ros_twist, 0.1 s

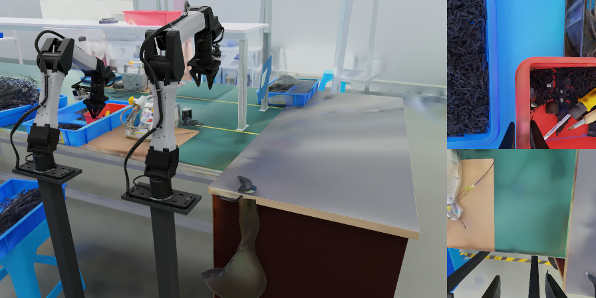R 355 -210 267, 29 12 -95, 0 -99 -13, 39. L 419 375 60, 12 37 -92, 99 4 14, 13. Camera -773 -751 556, 85 35 -40, 38 -92 0

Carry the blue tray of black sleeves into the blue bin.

right_twist: {linear: {x: 0.000, y: 0.000, z: 0.000}, angular: {x: 0.00, y: 0.00, z: 0.00}}
right_gripper: {position: 0.040}
left_twist: {linear: {x: -0.002, y: 0.001, z: 0.004}, angular: {x: 0.02, y: 0.00, z: 0.05}}
left_gripper: {position: 0.040}
